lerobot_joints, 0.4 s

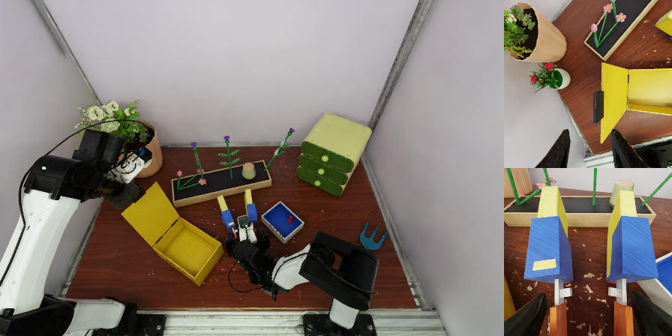R joints 62 99 30 39 40 20, 274 -26 62, 86 25 -44, 28 -96 0, 88. L joints -14 77 103 -87 -13 25, 274 275 325, 48 11 -87, -50 -78 -38, 42. Camera -113 -69 877, 64 2 -77, 0 -100 -2
{"right_j1.pos": 61.7, "right_j2.pos": 98.9, "right_j3.pos": 29.6, "right_j4.pos": 39.4, "right_j5.pos": 40.1, "right_j6.pos": 20.3, "right_grip.pos": 99, "left_j1.pos": -13.6, "left_j2.pos": 77.3, "left_j3.pos": 102.5, "left_j4.pos": -87.2, "left_j5.pos": -13.4, "left_j6.pos": 25.2, "left_grip.pos": 47}

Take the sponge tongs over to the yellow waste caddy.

{"right_j1.pos": 61.1, "right_j2.pos": 99.9, "right_j3.pos": 30.1, "right_j4.pos": 39.4, "right_j5.pos": 38.9, "right_j6.pos": 20.3, "right_grip.pos": 54, "left_j1.pos": -13.6, "left_j2.pos": 77.3, "left_j3.pos": 102.5, "left_j4.pos": -87.2, "left_j5.pos": -13.4, "left_j6.pos": 25.2, "left_grip.pos": 48}
